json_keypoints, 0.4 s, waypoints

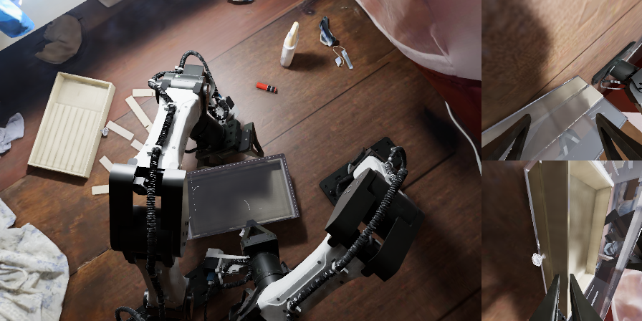R 37 33 66, 70 -21 -68, 62 -28 73, 15. L 172 -32 60, -60 -31 -74, -33 -75 58, 93. Camera 46 56 856, 15 -10 -98, -56 -83 0
{"right": {"points": [-46.9, 58.7, 147.2, 26.4, 38.2, 52.8, 48.2, 28.4, 78.2]}, "left": {"points": [244.7, 5.0, 148.1, 153.8, -74.3, 92.7, 190.7, 10.5, 27.0]}}

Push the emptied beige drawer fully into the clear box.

{"right": {"points": [-47.3, 57.8, 147.7, 26.7, 35.9, 54.2, 48.3, 26.6, 79.9]}, "left": {"points": [245.3, 4.7, 148.2, 154.2, -74.4, 92.5, 191.4, 11.0, 26.9]}}
